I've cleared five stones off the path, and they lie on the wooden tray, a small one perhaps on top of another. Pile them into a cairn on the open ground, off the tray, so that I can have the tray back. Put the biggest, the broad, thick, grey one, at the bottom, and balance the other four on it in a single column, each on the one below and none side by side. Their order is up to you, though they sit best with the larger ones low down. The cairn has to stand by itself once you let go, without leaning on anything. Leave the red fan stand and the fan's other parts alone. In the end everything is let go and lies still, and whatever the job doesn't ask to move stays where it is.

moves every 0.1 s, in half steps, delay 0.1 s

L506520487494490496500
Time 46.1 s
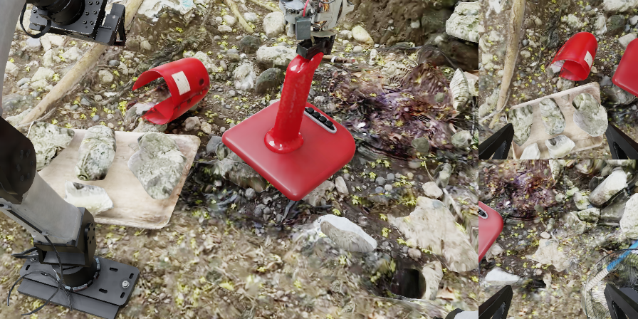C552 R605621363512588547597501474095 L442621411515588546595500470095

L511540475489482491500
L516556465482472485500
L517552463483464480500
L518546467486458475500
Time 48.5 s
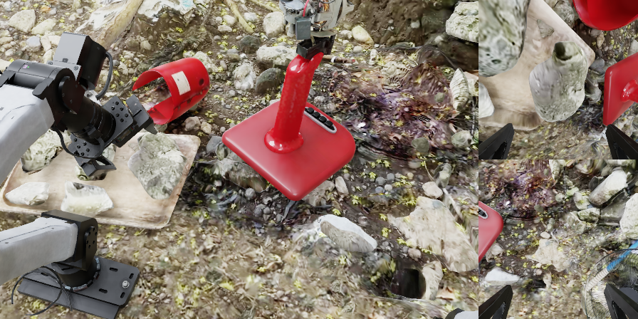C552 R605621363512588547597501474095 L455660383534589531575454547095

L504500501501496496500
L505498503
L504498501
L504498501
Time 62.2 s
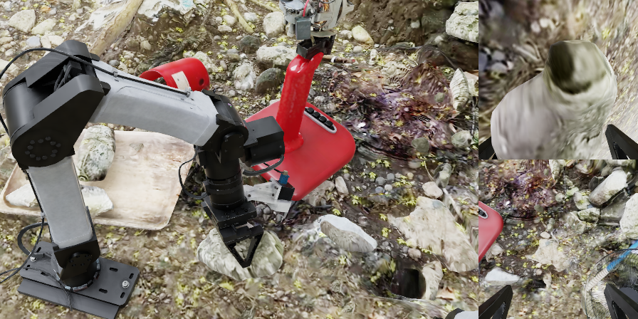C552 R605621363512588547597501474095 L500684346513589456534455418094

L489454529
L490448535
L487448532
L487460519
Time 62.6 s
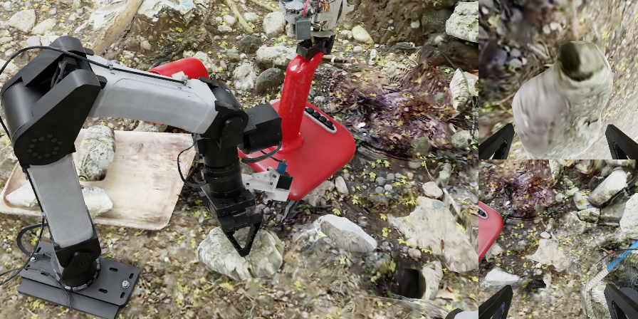C552 R605621363512588547597501474095 L499679351514589456535454418094

L489470510
L491478503
L494480506
L498480507
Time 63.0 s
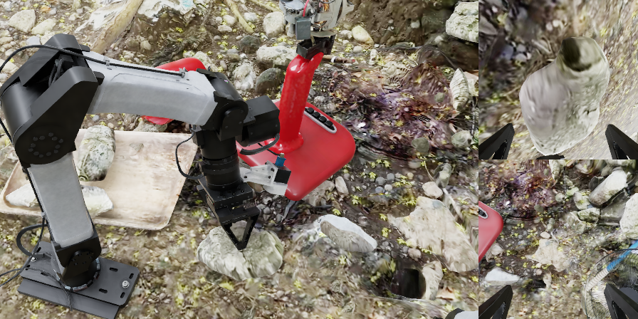C552 R605621363512588547597501474095 L498678351512589455534454418094

L498480507
L499480509
L499480509
L499480509
L499480509
L499480509
L500482506
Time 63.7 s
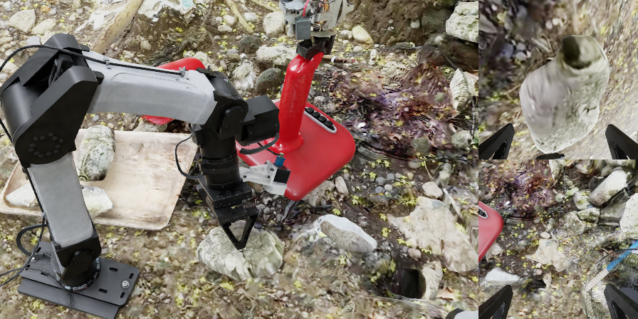C552 R605621363512588547597501474095 L498677352512588455534454418094

L501486504
L500492500
L498498501
hold
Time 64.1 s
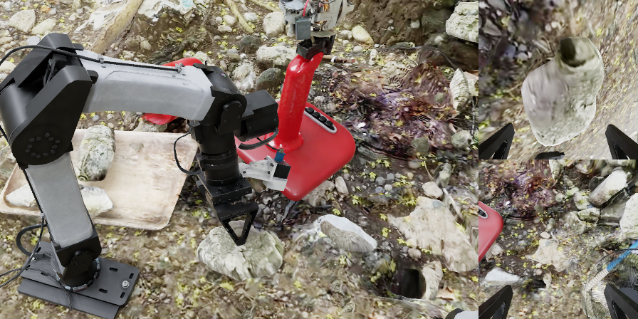C552 R605621363512588547597501474095 L498676352513589455534454418094

hold
L475490500503496501500
L451482497505490503500
L422480499509484508500
L403488499511482513500
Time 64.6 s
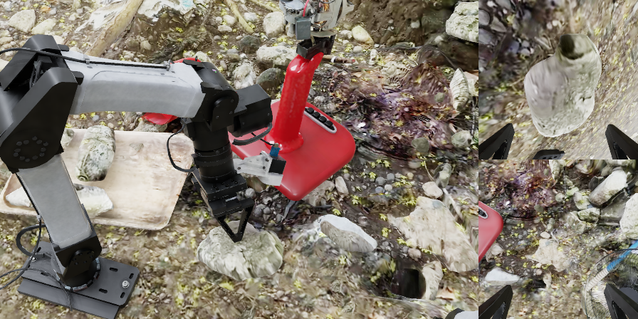C552 R605621363512588547597501474095 L494672353517589459535455418094

L399496502509480516500
L399500506509478520500
L398500509509476520500
L396500511509476522500
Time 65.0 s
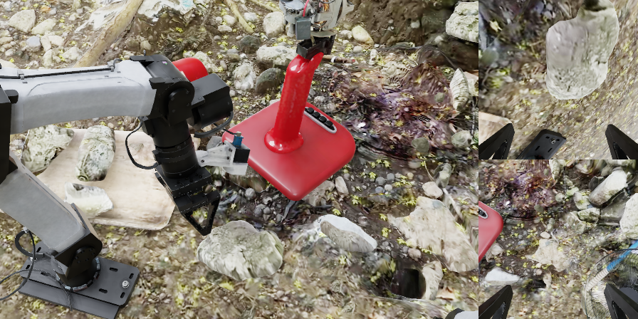C552 R605621363512588547597501474095 L480669354519592467546462420094

L420506506506482519500
L420506507504484520500
L416506513505484522500
L403502519507480521500
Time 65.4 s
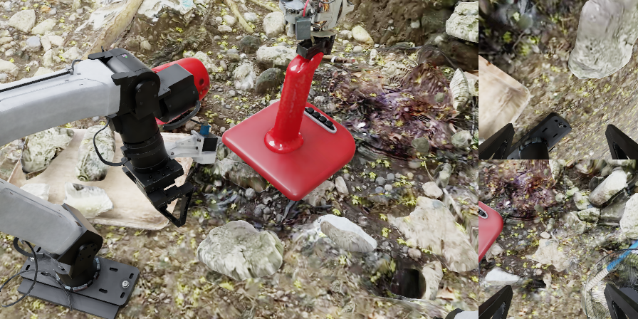C552 R605621363512588547597501474095 L469667357518595473558468425094

L423504509504488520500
L423504509502488520500
L418506514503486522500
L407502524505480522500
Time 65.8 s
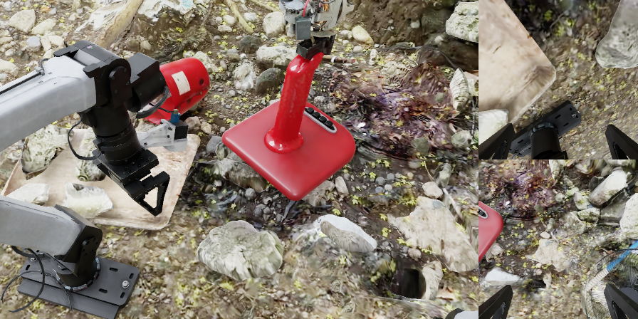C552 R605621363512588547597501474095 L457665361515597480568475431094

L427502516504488518500
L430500519502492518500
L429496528502490520500
L419492542505484522500
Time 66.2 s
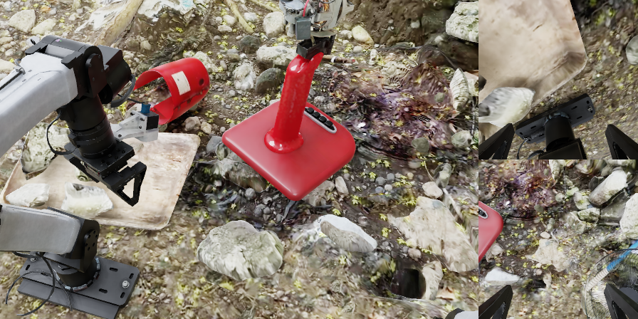C552 R605621363512588547597501474095 L446665365511598484577482439094

L437494533504490518500
L439496537504490518500
L436496542502488518500
L423492555504482520500
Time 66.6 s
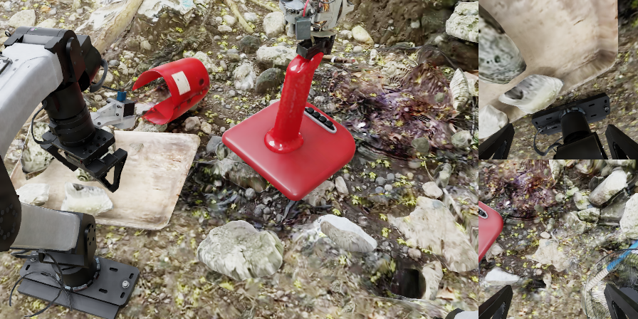C552 R605621363512588547597501474095 L437663371505599488584489447094

L441496545504488518500
L443498550506490517500
L440498556504488518500
L428496570506482519500
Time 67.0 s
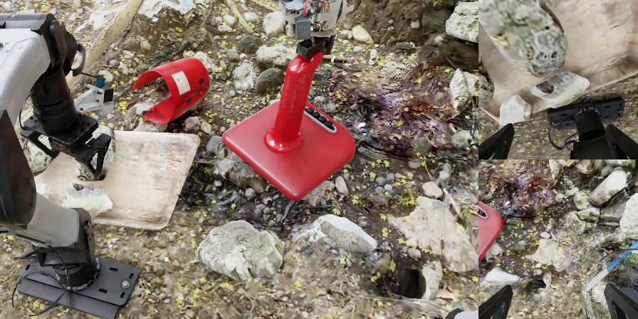C552 R605621363512588547597501474095 L428661378500599489589495455094

L443500557506486517500
L445502558506486517500
L445502562504486518500
L440502573504482518500
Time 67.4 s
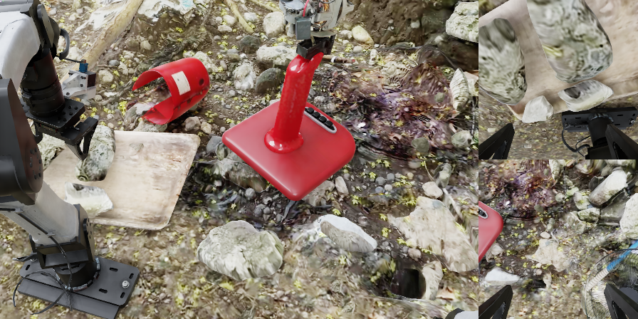C552 R605621363512588547597501474095 L420661386495599491593501462094

L447504564503484516500
L456508552502486514500
L463512546502488512500
L466514543501488510500
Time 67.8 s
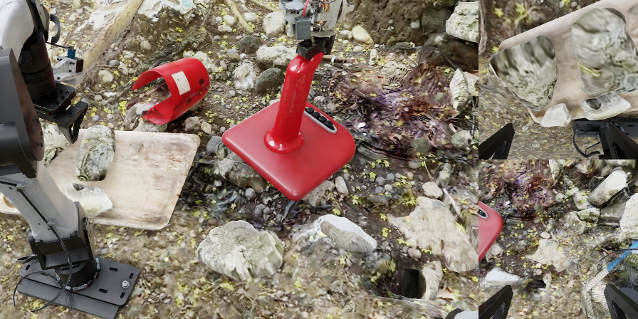C552 R605621363512588547597501474095 L414661394490599491594506467094

L469516540501490510500
L473514534503490509500
L476512529503492509500
L477510527503492508500
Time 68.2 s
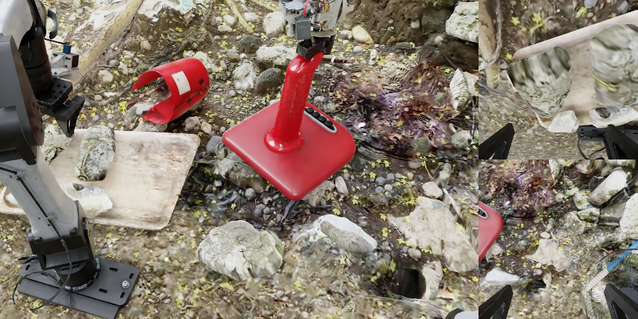C552 R605621363512588547597501474095 L412662398489599492595508470094

L477510527501492508500
L477512527501492508500
L479512526501492508500
L482512521500492506500
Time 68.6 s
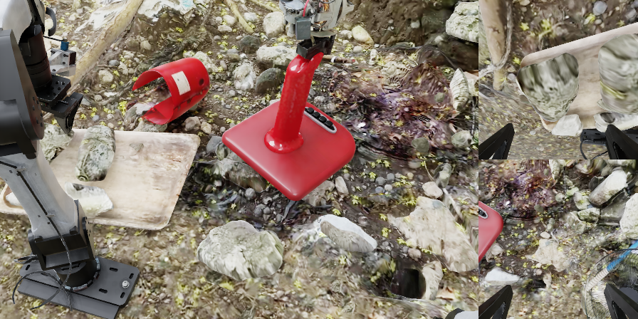C552 R605621363512588547597501474095 L410663400488599492595510471094

L484510516500494506500
L487508513500494506500
L489508510500494506500
L489508510500494506500
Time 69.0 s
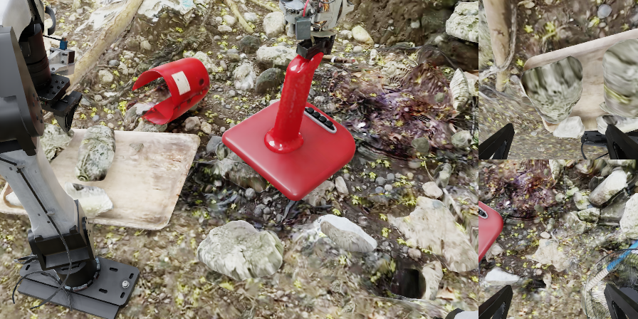C552 R605621363512588547597501474095 L409663401487599492596510472094

L489508510499496504500
L490508509499496504500
L490508509499496504500
L490508509499496504500
L490508509499496504500
L490508509499496504500
L490508509
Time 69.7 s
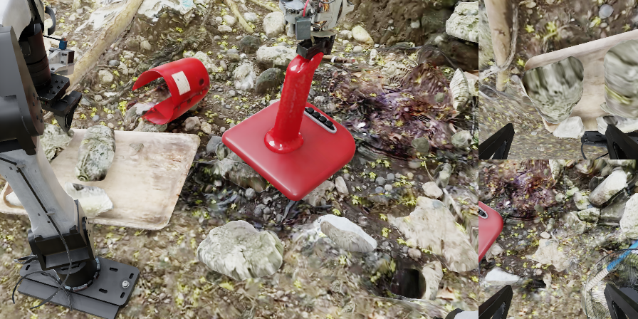C552 R605621363512588547597501474095 L409663401487599491596510473094

L494504506
L495502504
hold
hold
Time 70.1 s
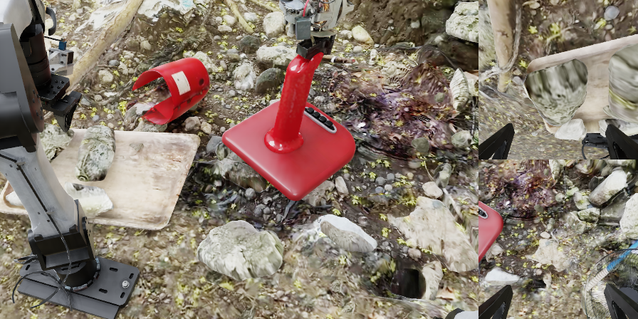C552 R605621363512588547597501474095 L408664402486599491596512474094

hold
L492516496503498501500
L488530489504496501500
L486548484
L489552480502496499500
L492536490
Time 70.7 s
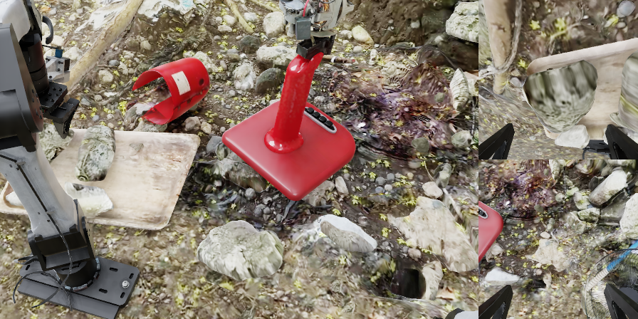C552 R605621363512588547597501474095 L406670400486599490597511477094

L495528497506502500500
L497526499506504500500
L499526496
L500524494
